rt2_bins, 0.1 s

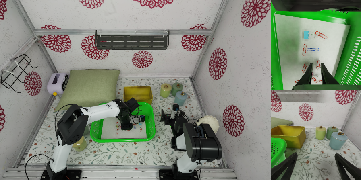R 352 -299 116, 98 8 -17, 8 -100 0, 93. L 273 -41 34, 0 -18 -98, -99 -13 3, 24. Camera -143 -77 861, 67 0 -75, 0 -100 1

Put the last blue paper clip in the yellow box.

0 128 128 128 128 128 128 0 129 125 129 129 130 150 188
